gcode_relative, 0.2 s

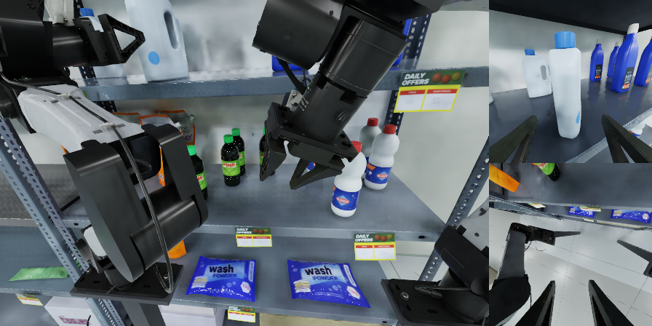R 7 -1 265, 17 41 -89, 19 -91 -38, 47. L 183 297 466, 91 -40 13, -40 -91 -1, 91. Camera -255 11 420, 89 13 -45, 12 -99 -5

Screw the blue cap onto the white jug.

T1 G91 G1 X0.0 Y0.0 Z0.0 A0.0 B0.0 C0.0 S48.3
T2 G91 G1 X0.0 Y0.0 Z0.0 A-0.2 B0.1 C0.0 S91.9
